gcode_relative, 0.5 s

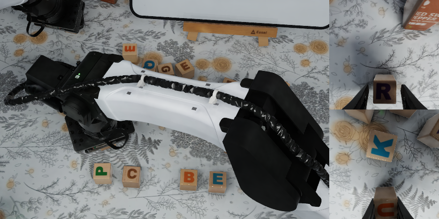R 227 143 33, 21 8 -97, 41 -91 1, 29. L 501 259 27, 43 -8 -90, -19 -98 0, 49. Camera -99 -1 724, 49 5 -87, 7 -100 -2

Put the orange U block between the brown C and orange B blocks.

T1 G91 G1 X-32.1 Y-47.2 Z53.4 A-0.1 B0.7 C27.8 S18.1
T2 G91 G1 X-0.3 Y0.0 Z-0.2 A0.0 B0.0 C0.0 S50.0
